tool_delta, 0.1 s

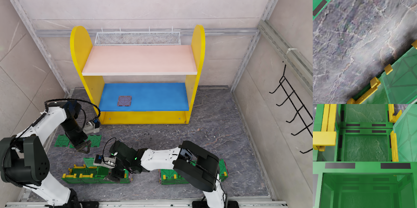R -230 810 280, -74 67 0, 0 0 100, 81. L -359 767 379, 8 98 -16, 69 -17 -70, 93. Camera 888, -1 77 64, 100 1 0

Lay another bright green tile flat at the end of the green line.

R500500500500500500487 L498528495497503558500
